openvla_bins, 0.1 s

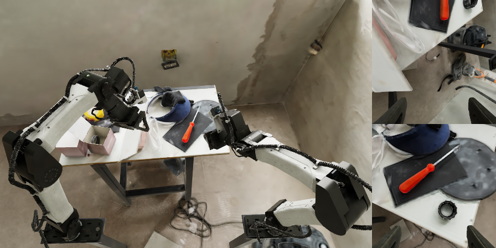R 111 38 857, -36 -9 93, 88 -37 30, 75. L -171 14 781, 47 55 70, 80 6 -59, 72. Camera 863, 1 -56 -83

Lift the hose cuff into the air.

128 129 133 128 129 128 205 128 128 128 128 128 128 194
